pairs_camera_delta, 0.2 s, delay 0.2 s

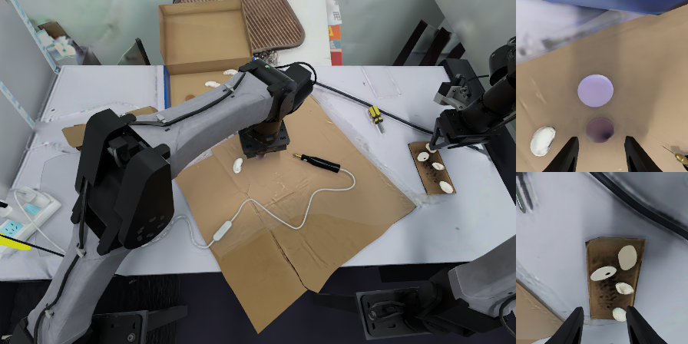R 435 -66 586, -4 43 90, 100 -6 7, 42. L 8 -55 613, -6 29 96, 96 -24 13, 45. Camera 564, 3 -43 -90

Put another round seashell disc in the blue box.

R: position x=+0 y=-6 z=-13 rotation rx=+0.6 ry=+0.5 rz=-0.3 grip=-1 | L: position x=-1 y=+10 z=+18 rotation rx=-0.7 ry=-0.3 rz=+0.0
